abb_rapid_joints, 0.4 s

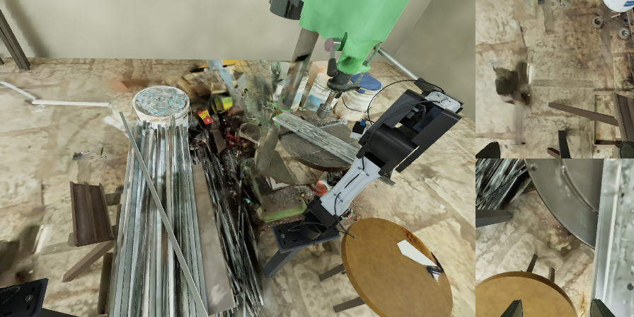R joints -68 92 80 -83 -13 -108, 133 -630 85, 19 16 -97, 64 -77 0, 50. L joints 14 78 98 -84 6 11, 277 449 233, 45 0 -89, 1 -100 1, 92. Camera -181 -31 569, 60 -28 -75, -27 -95 14
T_ROB_R: MoveAbsJ [-68.2,92.0,80.2,-82.6,-13.2,-108.3], vmax, fine, tool0;
T_ROB_R: g_MoveTo 50.2;
T_ROB_L: MoveAbsJ [13.6,78.2,98.5,-84.2,6.1,11.4], vmax, fine, tool0;
T_ROB_L: g_MoveTo 92.2;

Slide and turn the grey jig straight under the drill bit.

T_ROB_R: MoveAbsJ [-74.9,103.3,92.1,-85.9,-15.9,-115.3], vmax, fine, tool0;
T_ROB_R: g_MoveTo 49.7;
